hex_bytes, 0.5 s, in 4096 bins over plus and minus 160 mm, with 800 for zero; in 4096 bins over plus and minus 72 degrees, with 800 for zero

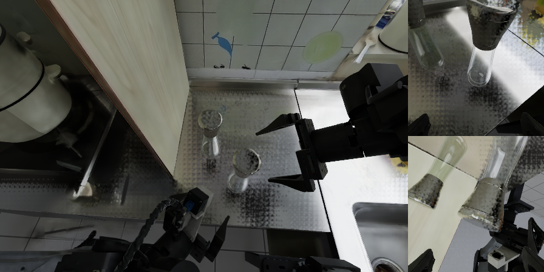R 119 335 150, -74 66 11, 21 39 -90, 93. L -6 430 66, 56 49 67, 80 -9 -60, 93. Camera 747, -3 86 51, 100 3 0

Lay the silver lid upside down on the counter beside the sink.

7E57F685D8A36C49A20006E098697B8958D8834000
